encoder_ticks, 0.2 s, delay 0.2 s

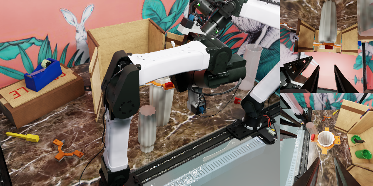R joints 23 69 76 -68 -41 -52, 195 -102 276, 8 75 -66, 100 -9 3, 39. L joints -98 96 97 -93 -59 83, 106 -1 277, 84 -10 -53, 8 99 -6, 38. Camera -474 480 797, 67 -40 -62, -51 -86 0
2313,2833,2910,1276,1583,1453,39,932,3145,3150,991,1375,2991,38

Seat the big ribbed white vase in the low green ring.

2311,2847,2908,1257,1604,1445,40,927,3162,3164,984,1370,2981,38
